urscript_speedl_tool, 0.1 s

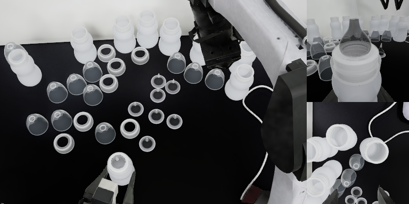R 136 607 372, 28 96 7, 16 2 -99, 50. L -67 702 151, 31 7 95, 95 2 -31, 48. Camera 745, 0 92 40, 100 0 0

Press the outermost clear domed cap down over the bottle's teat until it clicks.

speedl(in_tool([0.000, -0.001, 0.020, 0.00, 0.00, 0.00]), a=5) # right
rq_move(118) # right
speedl(in_tool([0.000, 0.000, 0.000, 0.00, 0.00, 0.00]), a=5) # left
rq_move(155) # left
